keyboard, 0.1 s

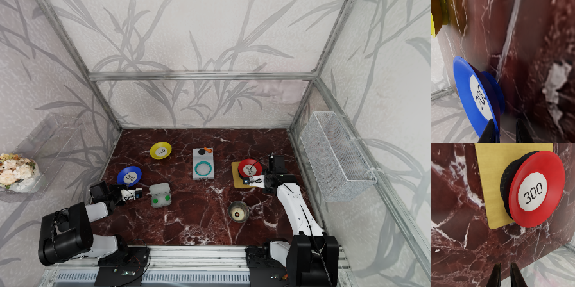R 228 783 402, 1 88 48, 2 -48 88, 12. L -470 879 413, 1 67 74, 1 74 -67, 19. Camera 905, -1 78 63, 100 1 0

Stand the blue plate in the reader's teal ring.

R> x1 L> r1 x1
